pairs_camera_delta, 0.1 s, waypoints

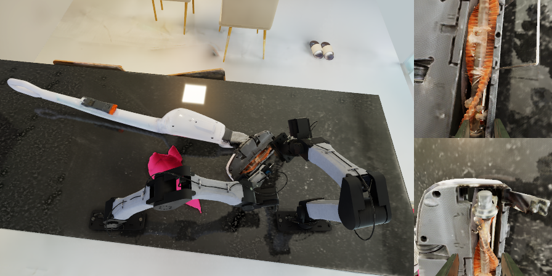R 273 42 1031, -32 7 95, 61 78 15, 42. L 155 160 1004, 11 -30 95, 70 70 15, 24. Camera 989, 1 -50 -87

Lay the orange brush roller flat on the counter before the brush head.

R: position x=-4 y=+9 z=+11 rotation rx=-0.2 ry=+1.6 rz=+1.9 grip=+1 | L: position x=-10 y=+14 z=+24 rotation rx=-3.7 ry=-2.1 rz=+0.2 grip=-2
